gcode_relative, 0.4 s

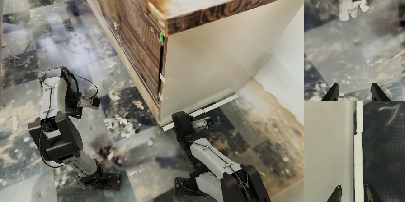R 286 -194 85, 74 -30 -60, -67 -39 -63, 38. L 264 335 155, -1 0 -100, -99 -16 1, 48. Camera -116 -29 857, 55 4 -83, 6 -100 0

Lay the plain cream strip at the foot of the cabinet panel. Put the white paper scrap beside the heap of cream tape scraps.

M2
